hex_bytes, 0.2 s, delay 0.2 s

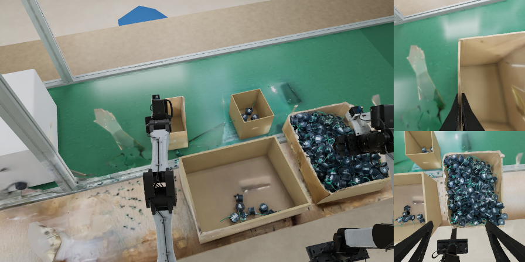R 509 891 544, -8 88 47, 98 0 18, 94. L -172 1086 774, -24 74 63, 97 15 20, 6. Camera 1205, 0 83 56, 100 0 0

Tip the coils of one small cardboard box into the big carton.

8008008008008008000007D080D8327FF7FC7F1FFF
